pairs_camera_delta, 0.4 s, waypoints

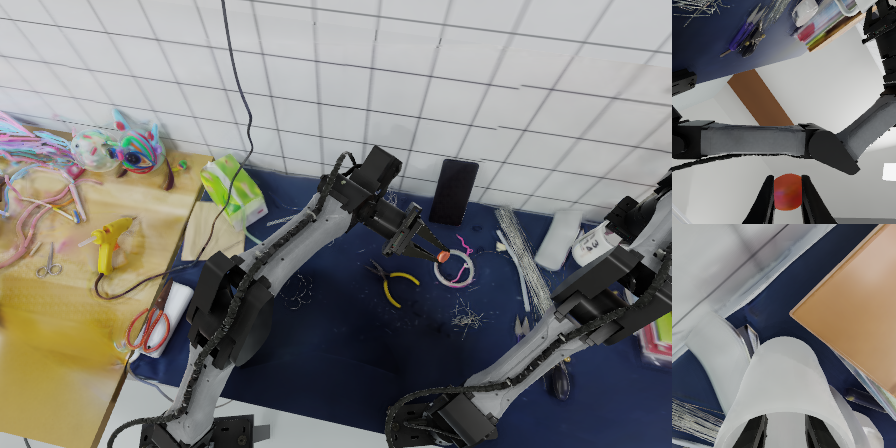R 595 25 795, 17 31 93, 66 67 -35, 29. L 182 52 659, 84 54 -2, 52 -83 -21, 20. Camera 819, 0 -46 -89

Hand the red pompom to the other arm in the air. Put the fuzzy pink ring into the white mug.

R: position x=+0 y=-1 z=-3 rotation rx=+0.4 ry=+0.4 rz=-0.2 grip=+1 | L: position x=+0 y=+0 z=-1 rotation rx=+0.1 ry=+0.1 rz=+0.0 grip=-3
